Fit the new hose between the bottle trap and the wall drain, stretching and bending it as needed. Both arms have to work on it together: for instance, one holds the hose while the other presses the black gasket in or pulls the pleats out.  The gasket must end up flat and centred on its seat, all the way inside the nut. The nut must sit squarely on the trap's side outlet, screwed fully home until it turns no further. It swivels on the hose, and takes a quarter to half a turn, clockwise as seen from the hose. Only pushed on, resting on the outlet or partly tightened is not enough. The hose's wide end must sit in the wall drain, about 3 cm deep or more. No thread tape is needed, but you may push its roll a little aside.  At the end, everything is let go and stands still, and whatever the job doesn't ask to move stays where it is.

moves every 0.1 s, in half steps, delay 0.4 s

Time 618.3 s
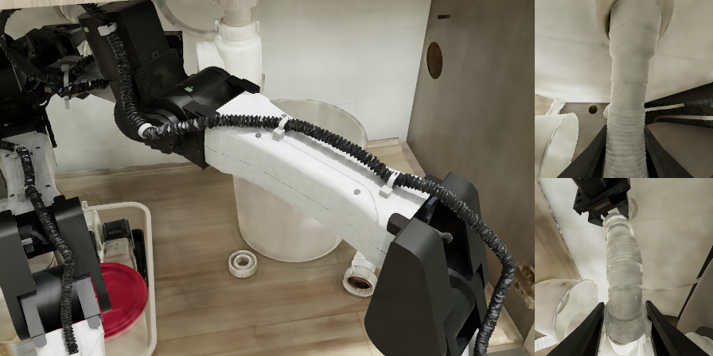C540 R468589412489524597502403524052 L441600453556483581480402493040

R504504498496500494490 L441492490491478489490
R504504498498500494490 L440492492491480489490
R504506498497498492490 L436492491489478489490
R502508498497498492490 L431492489489476489490
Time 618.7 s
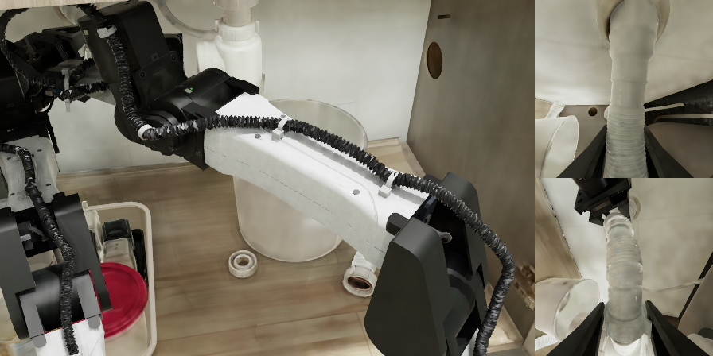C540 R468590412490525596501403525052 L441600452555482582481402491040

R504508498497498492490 L429492489489476489490
R504508498497498492490 L430492491491476489490
R504506498497500492490 L430492491491478489490
R504506498497500492490 L430492491491478489490
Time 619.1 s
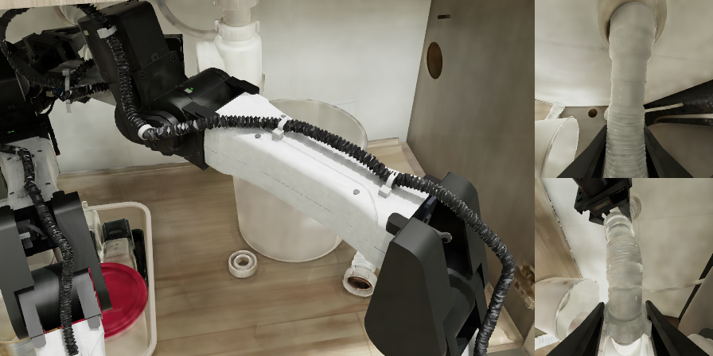C540 R468590412490525596501403525052 L440601452553482583481402491040

R502506498497500492490 L432492491491478489490
R502506498497498492490 L432492491489478489490
R502506498497498492490 L432492491489478489490
R502504498496498494490 L436488491491480489490
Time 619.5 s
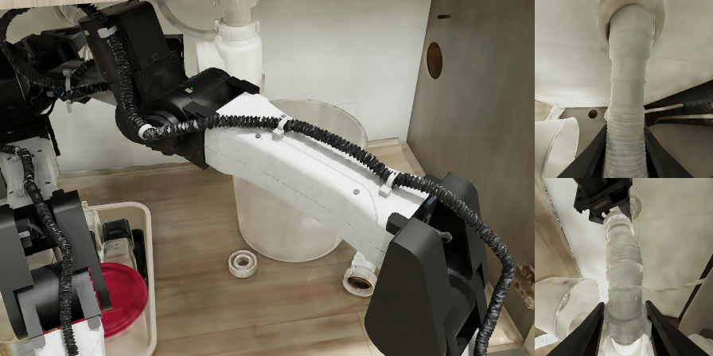C540 R468590413490525596501403525052 L440601452553482583481402490041

R502504498498500494490 L442488494491482489490
R508504499499502492490 L454490497493486489490
R516498497501506492490 L468494498495490492490
R522494498501508492490 L480496499496494494490
R522492498503508492490 L482496499498496494490
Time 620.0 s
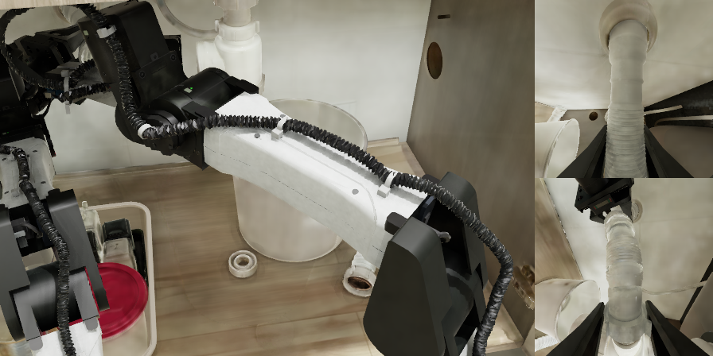C540 R467591413487526596500404526052 L437601451549483585481402491041

R522492498502508494490 L484498499498496496490
R522494498502508494490 L486498499
R520494498500508496490 L488500501
R520494498500508496490 L490500501
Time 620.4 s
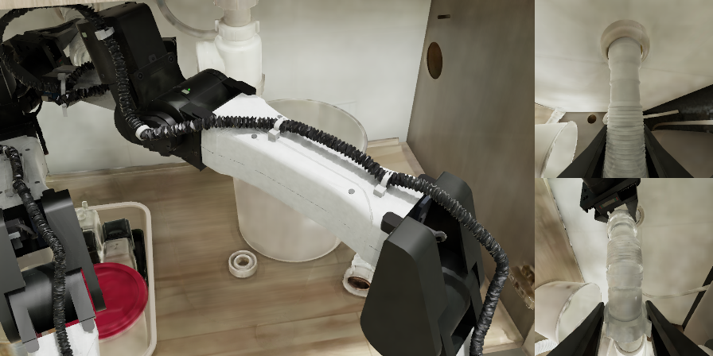C540 R465592413485527595500404527052 L434600451546484587479402492041

R518494497500508498490 L490500501
R516494497500506498490 L490502501
R514494497 L490502501
R514494497 L490502501
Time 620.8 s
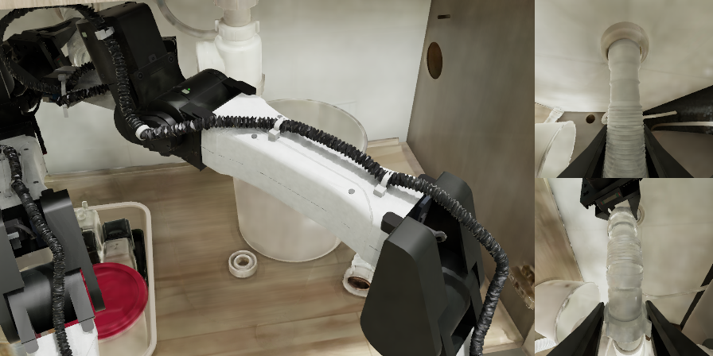C540 R466592413486526595498404527052 L434599451546484587478403493041

R514494497 L490502501
R514494497 L490502501
R514494497 L490502501
R514494497 L490502501
R514494497 L490502501
R514494497 L490502501
R512494497 L490502501
R512494497 L490502501
R510494499 L484502501
R504494498 L478500500
R500494500 L474500504502494500490
R496494500 L471500506502494500490
R492496499 L473502512502494502490
R490498501 L475502518504494502490
R490502501 L478508524506494504490
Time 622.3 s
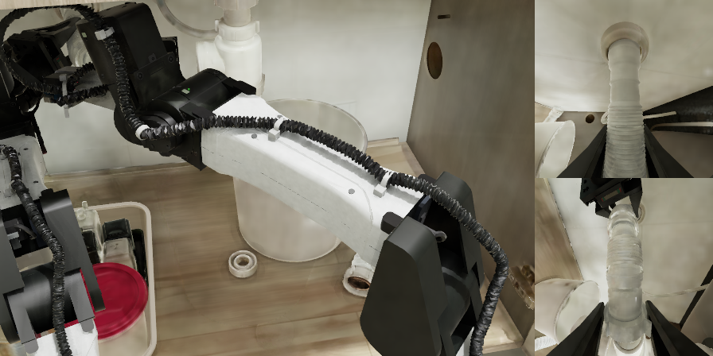C540 R466591413487527596498404527052 L433599451546484587477403494041

R490504501 L480514527510494507490
R488504499 L482516529511494509490
R488502497 L484516529511492509490
R490500495 L486516525511492509490
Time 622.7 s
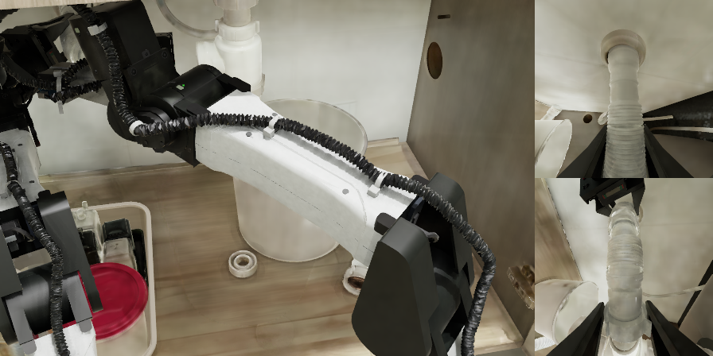C540 R465590413488526596498403526052 L431597451545486588474403498041

R493500491 L488516521511492509490
R493500489 L489516519511492509490
R493500489 L489516519511492509490
R493500489 L491518519513492511490
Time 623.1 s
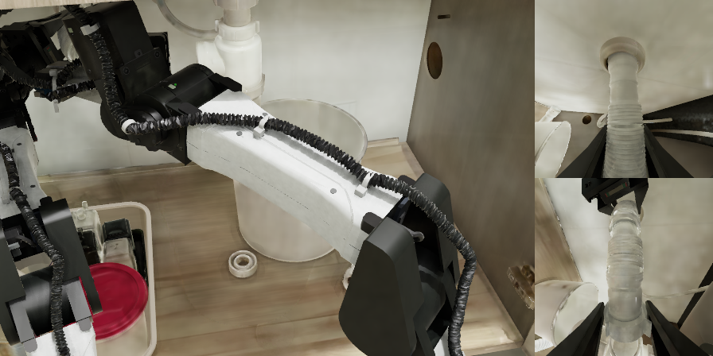C540 R464591415489526596498403526052 L430597453545486588474404498041

R493500489 L489518519513492511490
R493500489 L489518519513492511490
R493500489 L491518519513492511490
R493500489 L489518519513492511490
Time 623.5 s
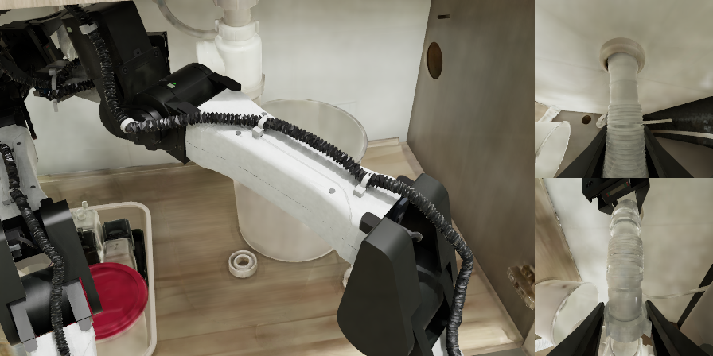C540 R464591415489526596498403526052 L430597453545487589473404499041

R493500489 L491518517513492511490
R493500489 L491518517513492511490
R493500489 L491518517513492511490
R493500489 L491518517513492511490
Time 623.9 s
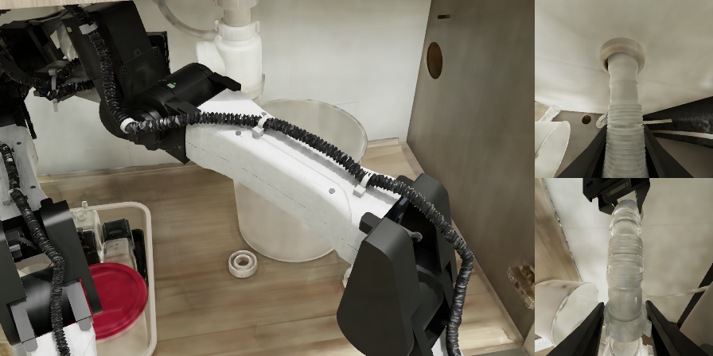C540 R464591415489526596498403526052 L430597453545487589473404499041

R498500480 L491524519513490511490
R504500468498500504490 L491528519513486511490
R509500457 L491528519513486511490
R514492447499498508490 L491526519511486509490
R518468441503496514490 L491518519508488507490
R523454440505496518490 L491516519508488505490
R519454439507496519490 L491516519506488504490
R515454439506494521490 L491516519506488504490
R513452437506494523490 L491518519506488504490
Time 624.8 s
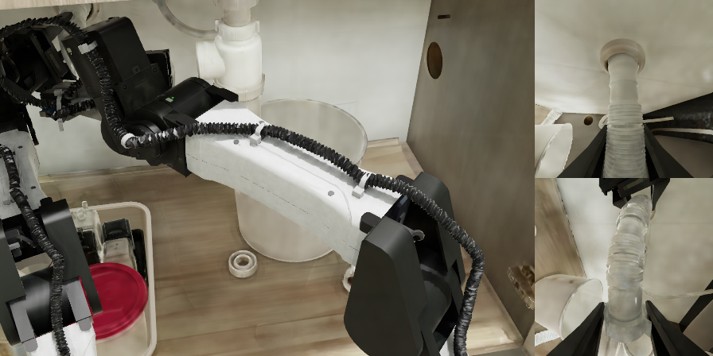C540 R466597412492529595493404529052 L430598453545485588476403495041

R511452439506494525490 L491516519508488505490
R504454448506494523490 L491516519506488504490
R499452460506494525490 L491518519506488504490
R494452479506486525490 L491518519506488504490
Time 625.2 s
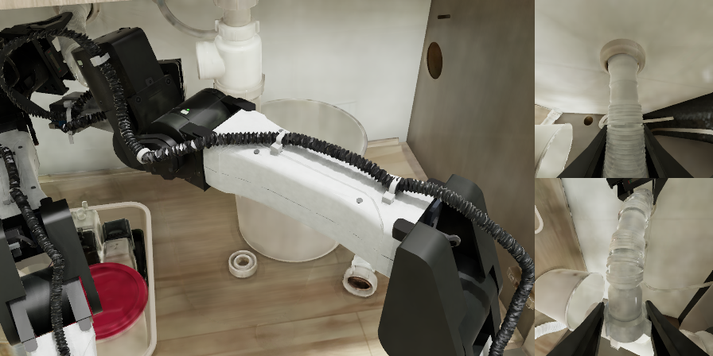C540 R470597406492529595493404528052 L430598453545485588476403496041

R490454493504480524490 L491516519506488504490
R488454501504474524490 L491518519506488504490
R483452509504466522490 L493518519506488504490
R482454501504470522490 L495518518506490506490
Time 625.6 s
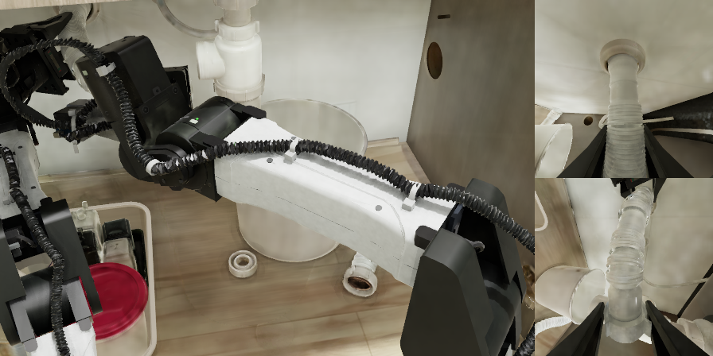C540 R471597404493529595493404528052 L430598453545485588476403496041

R478454502504470522490 L497518516506492506490
R474454502506470523490 L501520514506494506490
R474454504506468523490 L503518514506496506490
R472454498506472523490 L507518513506498506490
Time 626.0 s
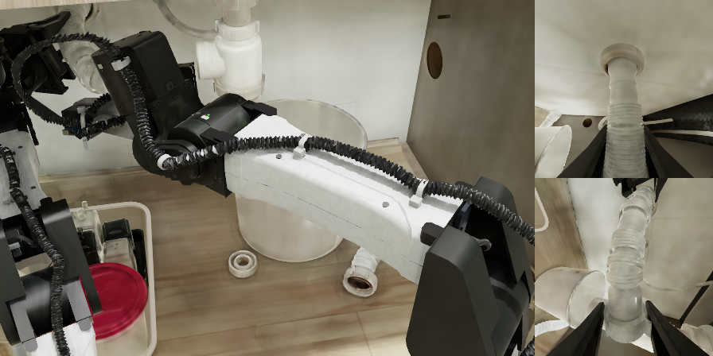C540 R473597407487530594492405529052 L429598454542484590475403495041

R470452496506472523490 L509516509504500506490
R470452498506470525490 L511516509504502506490
R468450502508468525490 L512516507504502506490
R466448501508468527490 L512514507504504504490
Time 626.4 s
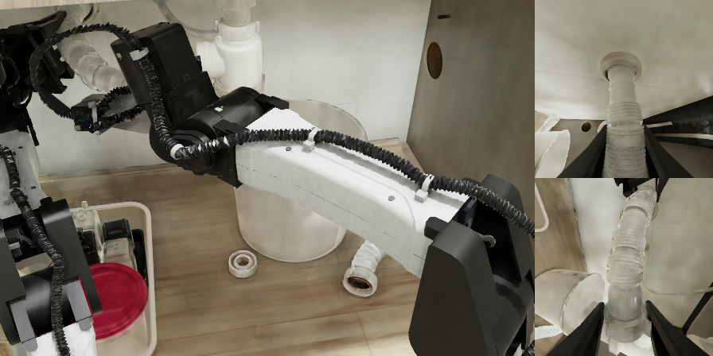C540 R473597409483532593490405530052 L427598454538484591475403493041

R466444497510472527490 L512512505
R465440491510476529490 L512512505
R465438489512478531490 L510510503
R463436487512480531490 L510508503
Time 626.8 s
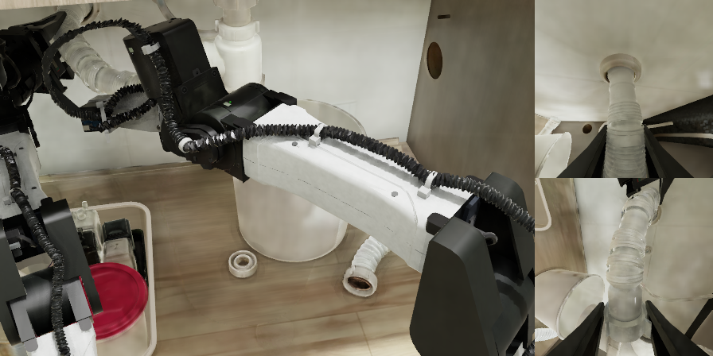C540 R474599411480534592487406531052 L427599455538483591477403492041

R463436487512480531490 L510508503
R463434487512480531490 L510508501
R465434487512480531490 L510508501
R465436487512482531490 L510508501
